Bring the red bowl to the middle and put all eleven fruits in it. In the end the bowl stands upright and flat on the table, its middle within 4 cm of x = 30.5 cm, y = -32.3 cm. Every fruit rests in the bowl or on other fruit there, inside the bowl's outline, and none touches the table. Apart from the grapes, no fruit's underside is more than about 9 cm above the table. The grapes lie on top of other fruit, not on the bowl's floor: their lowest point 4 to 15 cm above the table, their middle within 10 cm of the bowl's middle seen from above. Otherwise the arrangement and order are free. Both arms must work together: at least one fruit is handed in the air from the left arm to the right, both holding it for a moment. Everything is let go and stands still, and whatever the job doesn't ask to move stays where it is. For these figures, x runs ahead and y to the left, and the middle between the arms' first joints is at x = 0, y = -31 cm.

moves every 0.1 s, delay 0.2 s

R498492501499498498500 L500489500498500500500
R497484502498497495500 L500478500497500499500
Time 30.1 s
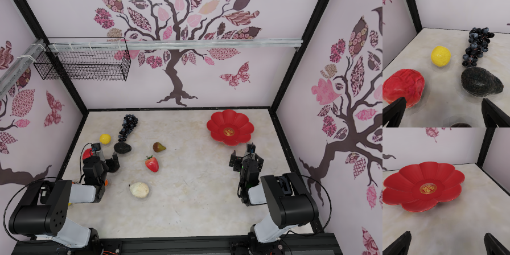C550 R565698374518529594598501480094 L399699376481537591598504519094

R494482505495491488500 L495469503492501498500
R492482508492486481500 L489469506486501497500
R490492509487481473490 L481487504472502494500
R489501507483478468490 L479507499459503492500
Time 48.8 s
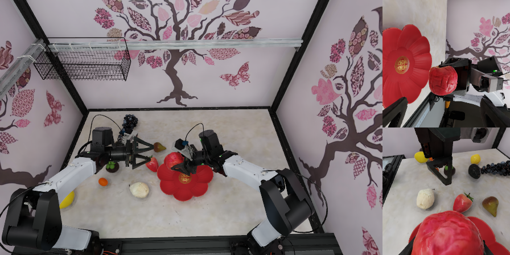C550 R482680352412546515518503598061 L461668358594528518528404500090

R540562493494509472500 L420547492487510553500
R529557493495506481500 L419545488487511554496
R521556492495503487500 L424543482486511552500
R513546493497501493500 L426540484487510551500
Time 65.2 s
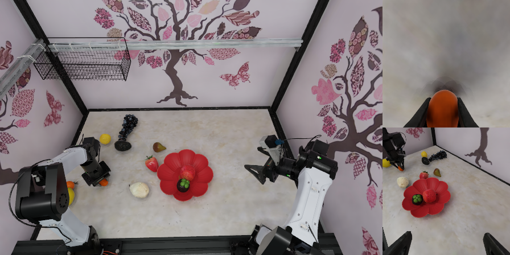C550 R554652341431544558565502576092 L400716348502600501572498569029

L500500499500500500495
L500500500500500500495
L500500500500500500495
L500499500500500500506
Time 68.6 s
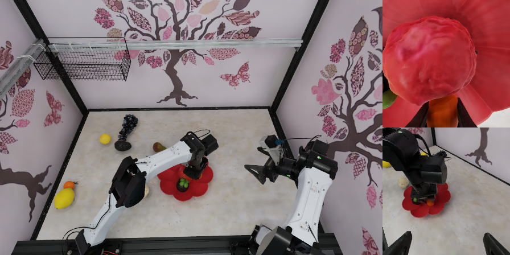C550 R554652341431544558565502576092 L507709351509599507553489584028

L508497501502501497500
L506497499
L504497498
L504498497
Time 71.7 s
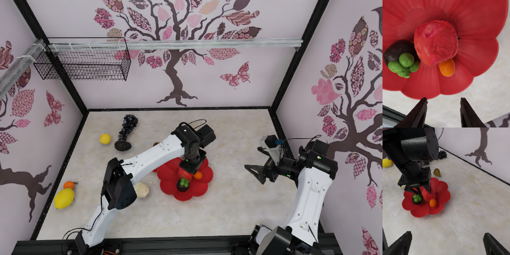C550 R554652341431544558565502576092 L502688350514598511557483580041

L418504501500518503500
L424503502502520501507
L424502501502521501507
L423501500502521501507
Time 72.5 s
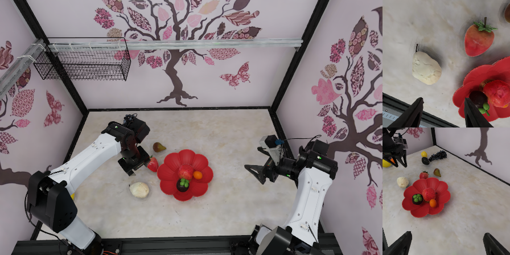C550 R554652341431544558565502576092 L444685347506600506576491565052

L421505496500524503500
L420505494500525504506
L420505492499525504506
L420505491499526504500
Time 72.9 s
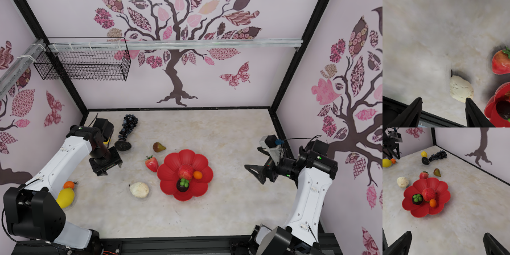C550 R554652341431544558565502576092 L417685347505600507584492554055

L419505492499526504500
L420506494499527504500
L419507497499527505500
L431521500500527505500
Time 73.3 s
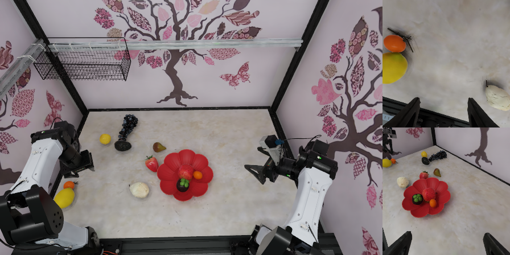C550 R554652341431544558565502576092 L394685345503600507590494543059

L442534501500527506500
L464540503500524505500
L479541504500520504500
L489529505501514503500
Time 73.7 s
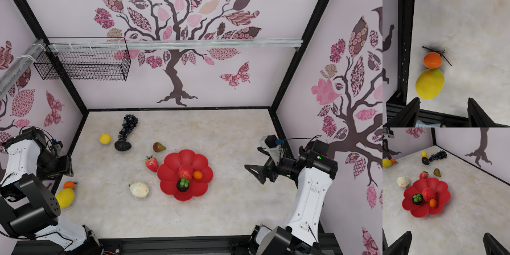C550 R554652341431544558565502576092 L370690342501600505598498522059

L491517506502508503500
L491510505502504502500
L493510503
L495510501
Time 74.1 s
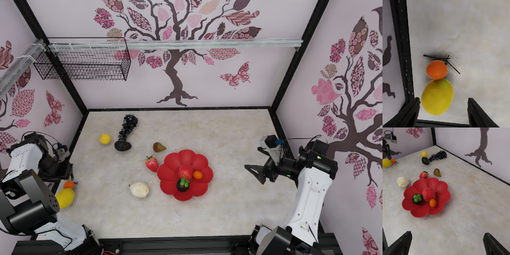C550 R554652341431544558565502576092 L368696343499600505600500509059

L496510500
L496509499
L497506499
L498502499
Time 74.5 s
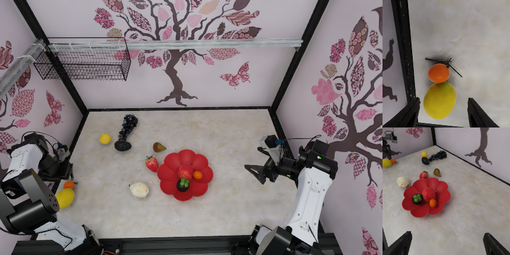C550 R554652341431544558565502576092 L367697343499600506600501508059

hold
hold
hold
L499507502491499507505
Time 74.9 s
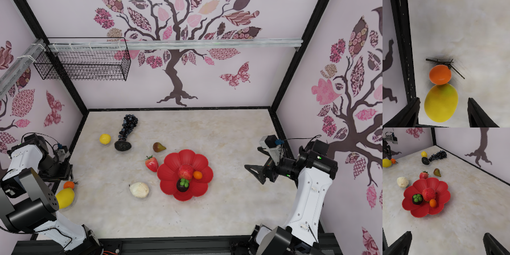C550 R554652341431544558565502576092 L366698343499600505600501508059

L498514505483497513505
L496522506481496515500
L493522507485496514500
L488520501492495511500
L486518500497496509500
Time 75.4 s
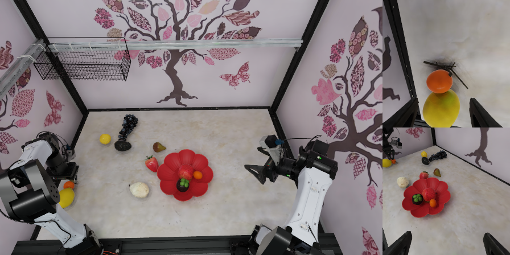C550 R554652341431544558565502576092 L367706344491599490599510505064

L490518500500497506500
L493519498500497504500
L494512500501498502495
L495506502501498502495
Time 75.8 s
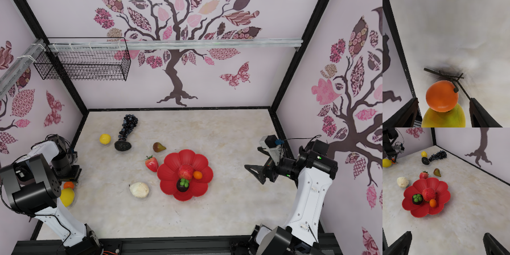C550 R554652341431544558565502576092 L364712344484598485598517506064

L496501502501498502491
L498500501500499502491
L499500500499498501491
L499500499499498501491
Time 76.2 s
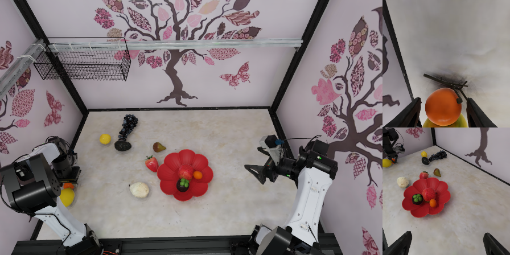C550 R554652341431544558565502576092 L363714344483598486598518507054

L500500499499499501491
L500500500500499500491
L500499500500499500491
L500499500500500500491
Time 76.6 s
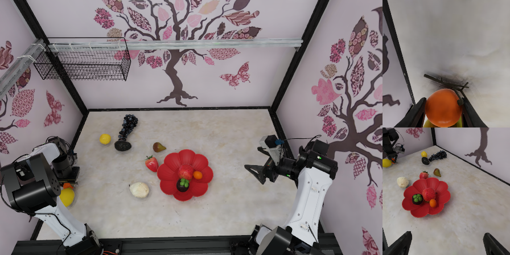C550 R554652341431544558565502576092 L363715344482597485598519508042

L500499500500500500491
L500499500500500500491
L500499500500500500495
L500499500500500500495
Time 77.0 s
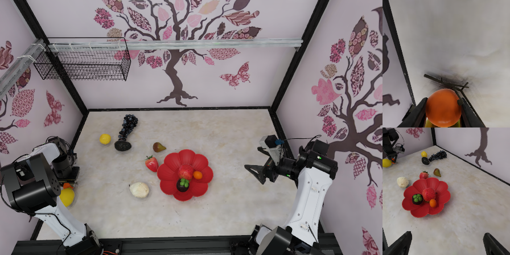C550 R554652341431544558565502576092 L363715344482597485598519509038

L500500500500500500495
L500500500500500500506
hold
hold
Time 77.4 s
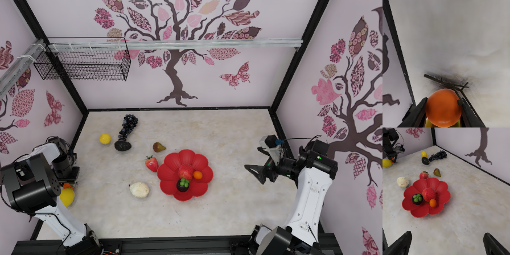C550 R554652341431544558565502576092 L363715344482597485598519509038

L501488501500501500500
L503476502500502500500
L508455505500504499500
L512437507501506499500
L536436507501516498500
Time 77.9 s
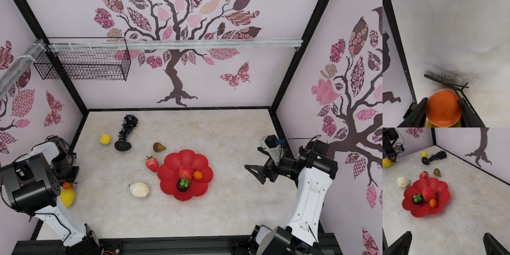C550 R554652341431544558565502576092 L363712344483597484598518508038

L560444505500526496500
L581467500497533493500
L587484500496535492500
L587494501496535491500
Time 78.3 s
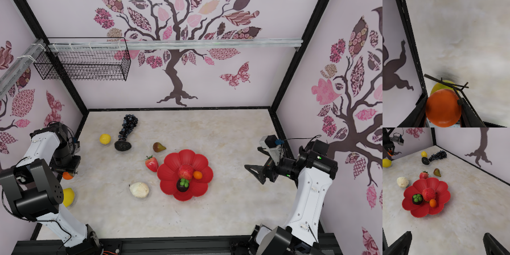C550 R554652341431544558565502576092 L373695348480597489598519493038

L587499500496534491500
L587499501497534491500
L586498501498533491500
L586498503499533491500
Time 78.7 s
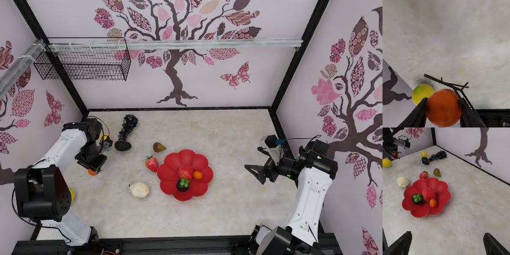C550 R554652341431544558565502576092 L401692350481598492589513456038

L586497506499533491500
L587499508498533491500
L587500507497534491500
L586500506496534491500
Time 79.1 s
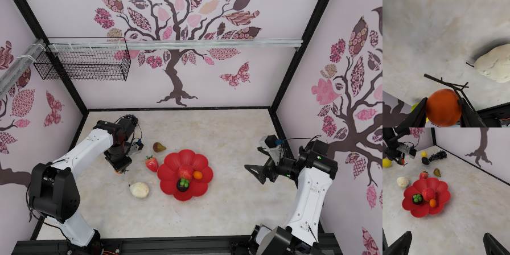C550 R554652341431544558565502576092 L429692352485599497567508427038

L586499504496534491500
L586499504496535491500
L585500502495536492500
L571514499495532493500
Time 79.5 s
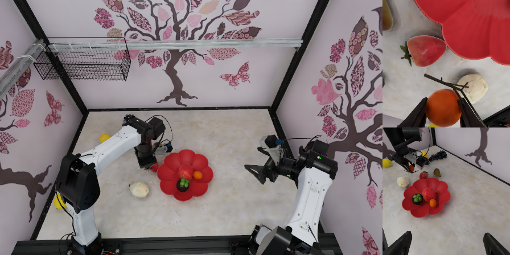C550 R554652341431544558565502576092 L457692355490600500538504408038

L556528497495528494500
L530540493495521496500
L519544497497515495500
L511539499498510495500
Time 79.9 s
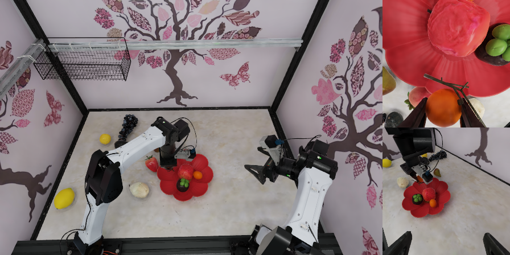C550 R554652341431544558565502576092 L478697356494600499508500400038

L511533501499508494500
L512521503500506494500
L511512502500505494500
L509507500499503495500
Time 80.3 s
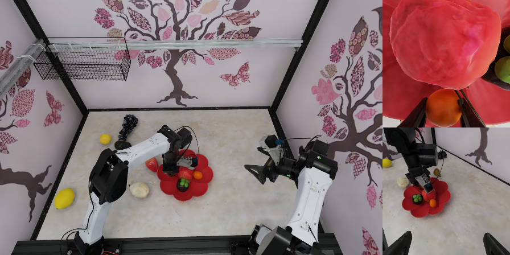C550 R554652341431544558565502576092 L479708355494600498500498400038

L508505498498503496500
L506505497498502497500
L505505496498502497500
L504505496498502497500
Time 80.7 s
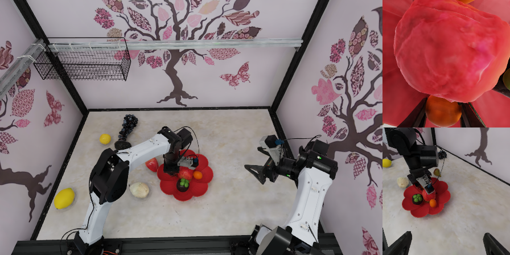C550 R554652341431544558565502576092 L480709356496600499498499400038

L503504497498502498500
L503501499
L502499500
hold
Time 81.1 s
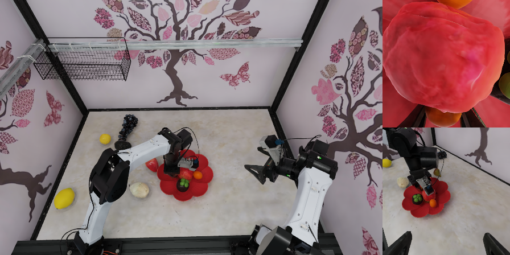C550 R554652341431544558565502576092 L481711355498600497496497400038

hold
hold
L500499501500500500514
L500499501500500500512
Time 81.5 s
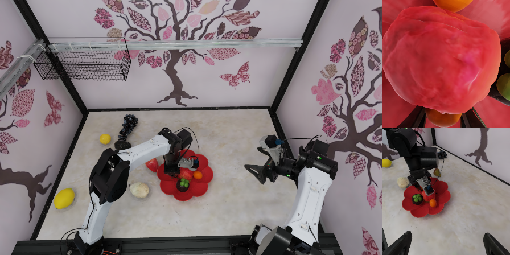C550 R554652341431544558565502576092 L482711355499600497496497400038

L500499501500500500507
hold
hold
hold
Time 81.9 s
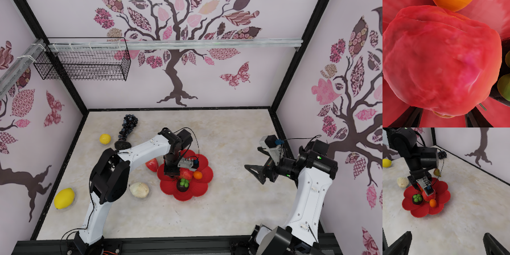C550 R554652341431544558565502576092 L482711355498600497496497400051

L500488501
L499477500
L495457498
L489444494500500501500
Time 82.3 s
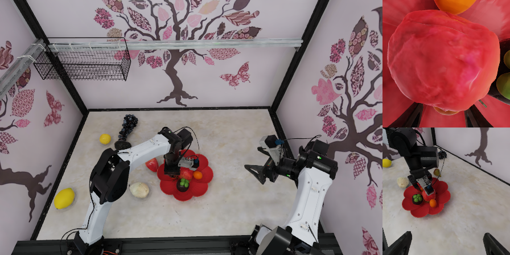C550 R554652341431544558565502576092 L482709355499600498496498400051

L464453479499503502513
L440464466499506502513
L421475457499508502526
L421481460501510500519
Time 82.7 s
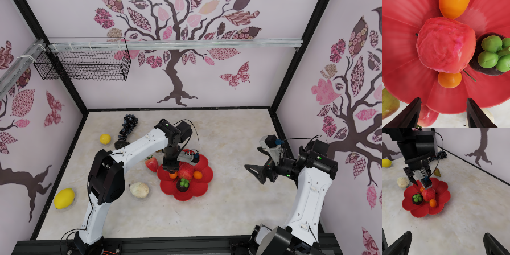C550 R554652341431544558565502576092 L479698354499600497494497400060

L433490468503511498515
L442497473504511498506
L463507483504510498500
L478515491504509498500
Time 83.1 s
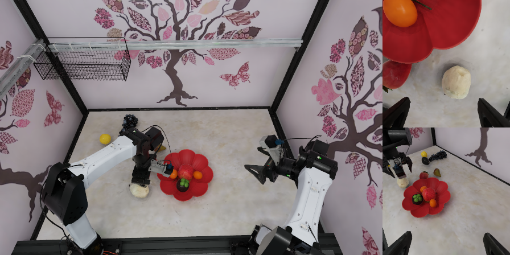C550 R554652341431544558565502576092 L453693340497600494488494401086

L492513499504507498500
L497508502503504499500
L499500504504502498500
L498498502503501499500
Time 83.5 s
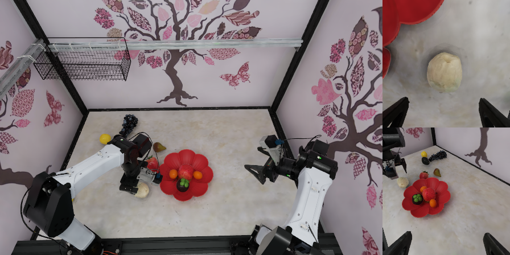C550 R554652341431544558565502576092 L445697335497600494480494402087

L498498501
L497498500
L497498499
L497498499
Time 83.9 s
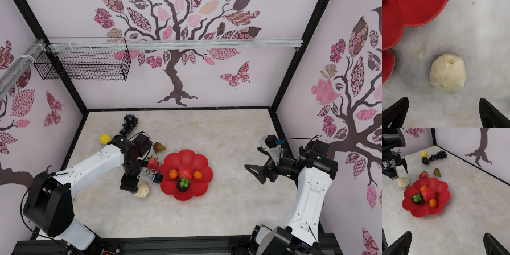C550 R554652341431544558565502576092 L446697336498600496478496402087

L498499499
hold
hold
hold
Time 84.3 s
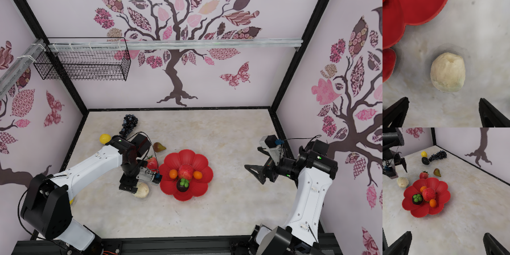C550 R554652341431544558565502576092 L445697336498600497478497402087

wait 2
L502508498500501500500
L504516495500502500500
L505527494500503500500
L507532496501503500500
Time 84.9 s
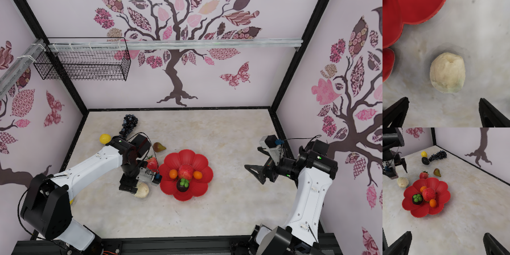C550 R554652341431544558565502576092 L445698336498600497478497402087

L508532500502503499500
L508530504502502499500
L507527506
L507525505
